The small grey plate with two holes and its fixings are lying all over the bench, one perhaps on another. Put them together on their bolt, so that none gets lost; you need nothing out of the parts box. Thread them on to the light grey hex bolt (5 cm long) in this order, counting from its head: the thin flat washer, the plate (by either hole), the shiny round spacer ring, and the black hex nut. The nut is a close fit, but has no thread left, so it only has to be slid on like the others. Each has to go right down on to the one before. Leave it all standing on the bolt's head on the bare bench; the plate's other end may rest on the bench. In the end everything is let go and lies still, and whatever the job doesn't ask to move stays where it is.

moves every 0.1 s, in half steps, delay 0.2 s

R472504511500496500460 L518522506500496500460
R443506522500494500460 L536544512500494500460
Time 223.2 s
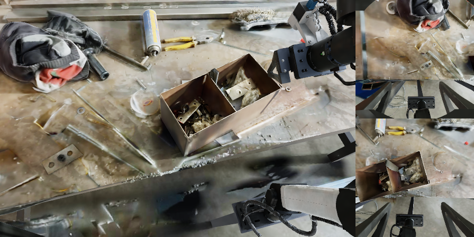C563 R566602339488590543597500525094 L395601299489589545597501522094

R422510533500492500460 L549558517502490501460
R444506532502498500476 L530530515509486504481
R449502537504502501485 L517524519514482507490
R443500538506502501500 L511532522516480506500
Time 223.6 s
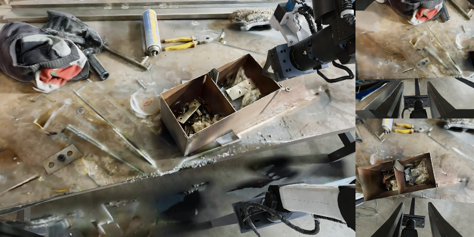C563 R556604341485591539595501533040 L403611299493592539598499520042

R424502543506498501500 L517554521514480507500
R441496539508500500500 L513536520514484505500
R446496542511502502500 L508534523516482506500
R442496543511500502500 L504536526518480506500
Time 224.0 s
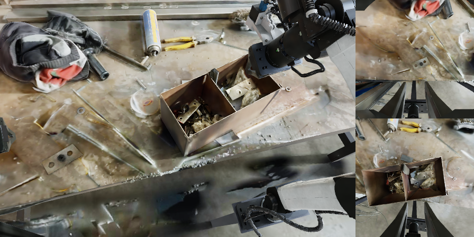C563 R546608344485592536593501536031 L408621300491592539597500524037

R424502545511496502500 L511556522516480506500
R439500539509498502500 L507538521514484505500
R442504541509500502500 L502536524516482506500
R438502543509500504500 L500538527518482506500
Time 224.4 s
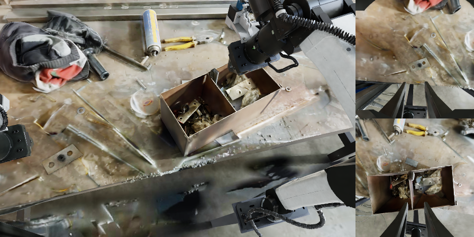C563 R536611348484592536592500540031 L411632301488592538596500529037

R423506547509496504500 L506560523516482506500
R437504540509498504500 L503540520515484505500
R439508539509498504500 L498536525518484506500
R436508540509498504500 L497540530518484506500
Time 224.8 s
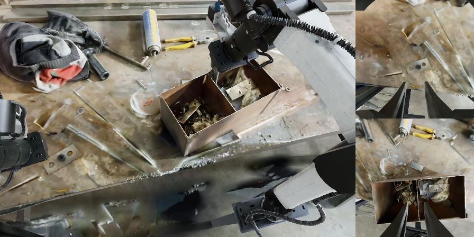C563 R527615352483592535590500543031 L414643301485592537594501534037

R422514545509496502500 L500560525514484505500
R437510538509498502500 L497544521512486505500
R439514537507498502500 L493536524514488505500
R437514538507498504500 L492530529514490505500
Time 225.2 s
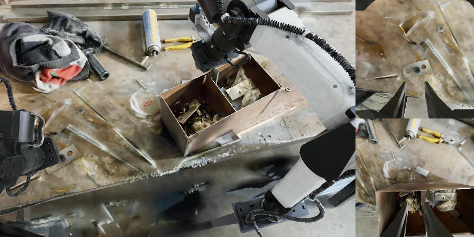C563 R517619356482592534588500547031 L415652302483591539592501538037

R422520545509494504500 L494542526512490505500
R437518536507496502500 L495532522509492504500
R437522536507496502500 L493518520510492506500
R435520538507496504500 L491504521512494505500
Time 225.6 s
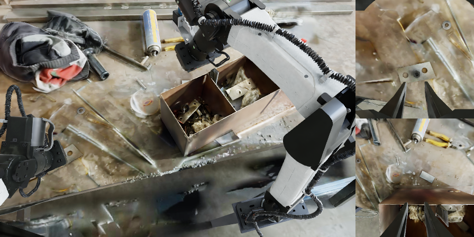C563 R508624360480592533586500550031 L416660303482590539591500541037

R424526543509494504500 L492506518510494506500
R438522533507496502500 L493508512505496505500
R440528531507496502500 L492504510505496505500
R438530533507496502500 L492500508505496505500
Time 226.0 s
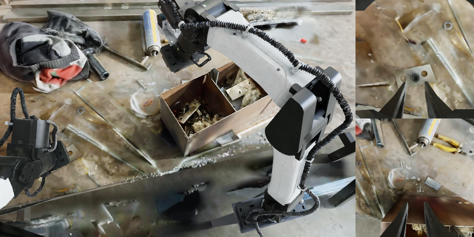C563 R499630364479592532584500554031 L416662305481589541591499542037

R427536540507494504500 L492498508505496505500
R440528533507494502500 L491498506503496505500
R441536530505494503500 L491498506503496505500
R441538530505492503500 L491498504503496505500
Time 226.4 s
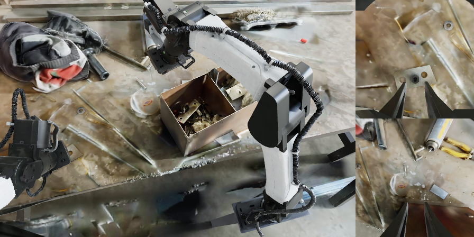C563 R490637367478592532582500557031 L416663305481589542591499542037

R430548535507490504500 L491498504503496505500
R442540524505492503500 L491498504503496505500
R445548521504490501500 L491498504503496505500
R446546523505490503500 L491498504503496505500
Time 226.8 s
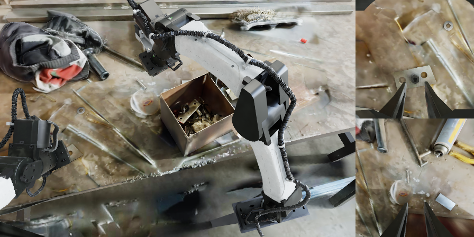C563 R483645371477592531581500559031 L416663305481589542591499542037

R445546528507490504500 L493498504501496504500
R454542521505490503500 L495498503
R461538516505492503500
R462530515505492505500
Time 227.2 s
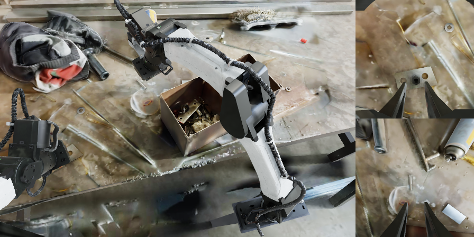C563 R478653373477593530579500561031 L415663306480588543590500543037

R465524517505494505500 L499498502
R468524514503494505500 L500496502
R470524511503494503500 L501496504
R473520508503494503500 L501496504
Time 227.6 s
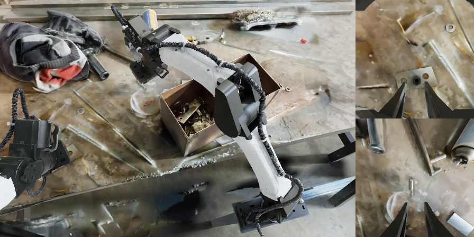C563 R475658375477592530578499563031 L415663306479588542590500544037

R475512508503494503500 L500498502
R475512508503496503500 L501496504
R476514510503496503500 L501496504
R476518510503496503500 L501496504
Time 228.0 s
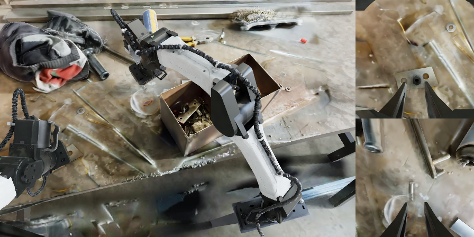C563 R474661375477592530578499563031 L414663306479588542590501544037

R479516507503496503500 L501496504
R481512505503496503500 L501496504
R481506505503496503500 L501496504
R482506502 L501496504
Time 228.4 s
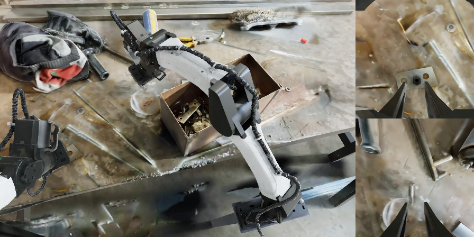C563 R473663376476592530578499563031 L414663306479588542590501544037

R484506502 L501496504
R484508502 L501494504
R484506502 L501494504
R485506499 L501494504
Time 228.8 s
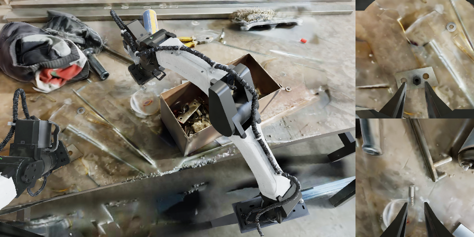C563 R473663377476592531577499563031 L415663305479588542590501544037

R486502501 L499494502
R488502501 L499494504
R488502501 L499496502
R488502503
R488502501
R488502501
R488502501
R488502501
R488502501
R490502500
R492502502
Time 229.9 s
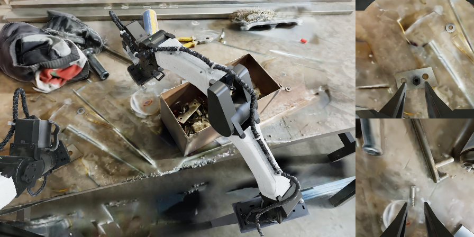C563 R472663377476592531577499564031 L415663306479588542590501544037

R496500501
hold
hold
hold
